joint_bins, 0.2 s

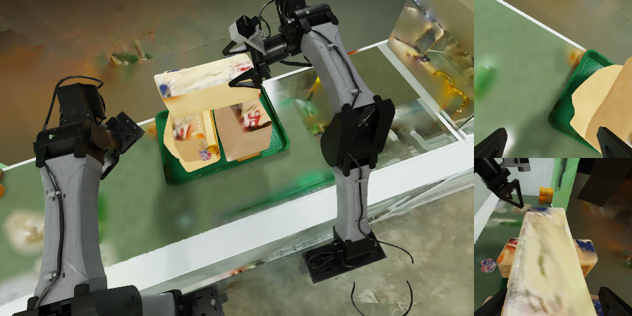R joints -2 125 133 -69 -70 -70, 478 -87 302, 20 93 -30, 98 -16 15, 91. L joints -3 91 96 -63 -9 -33, 395 235 248, 52 15 -84, 48 -86 15, 92. Camera 3 2 770, 44 -5 -90, -30 -95 -9

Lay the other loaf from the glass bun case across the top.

123 131 143 104 123 102 255 128 128 128 128 128 128 255
